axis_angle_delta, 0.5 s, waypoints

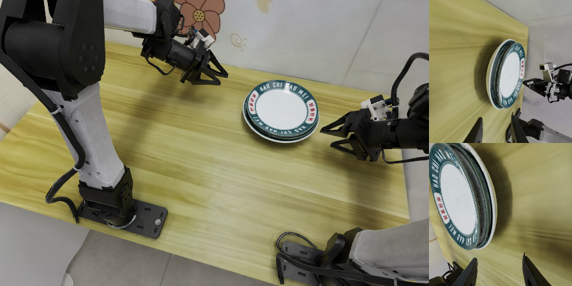R 281 -202 73, 27 60 -75, -21 -73 -65, 48. L 368 95 109, 14 -85 -51, 0 -51 86, 30. Camera -79 -13 551, 49 14 -86, 26 -97 0

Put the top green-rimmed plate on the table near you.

right position: 0.2 0.7 0.2; rotation: 0.55 0.07 -0.83 14.6; gripper: 4.7
left position: -0.1 -0.8 -0.2; rotation: -0.87 0.26 -0.42 2.3
